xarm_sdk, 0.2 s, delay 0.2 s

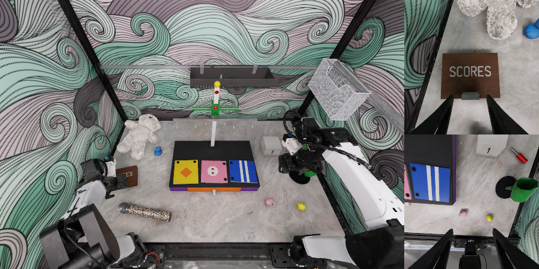R 264 -284 207, 17 -1 -99, 9 -100 2, 72. L 279 447 67, 51 11 -86, 22 -97 1, 57. Camera -55 59 792, 65 0 -76, 0 -100 0
right.set_servo_cartesian([264.4, -284.0, 207.3, 178.8, -9.6, 5.2])
right.set_gripper_position(628)
left.set_servo_cartesian([278.8, 446.8, 67.0, 179.7, -31.2, 13.0])
left.set_gripper_position(498)

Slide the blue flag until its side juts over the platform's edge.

right.set_servo_cartesian([262.7, -173.8, 158.9, 171.9, -13.8, 27.2])
right.set_gripper_position(198)
left.set_servo_cartesian([267.5, 443.0, 85.0, 179.5, -30.1, 13.2])
left.set_gripper_position(504)
